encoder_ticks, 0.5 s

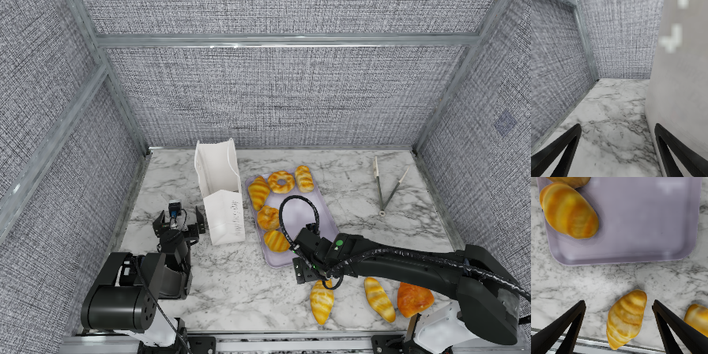R joints 57 89 56 -44 13 45, 199 -67 77, 30 6 -95, 19 -98 0, 88. L joints -1 88 9 71 -13 3, 356 333 134, 97 20 -14, 19 -98 -8, 93. Camera -111 75 880, 63 0 -78, -1 -100 0
2698,3062,2683,1551,2196,2557,88,2032,3054,2156,2859,1903,2080,93

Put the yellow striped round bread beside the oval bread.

2525,3176,2791,1733,1942,1842,89,2032,3054,2156,2859,1903,2080,93
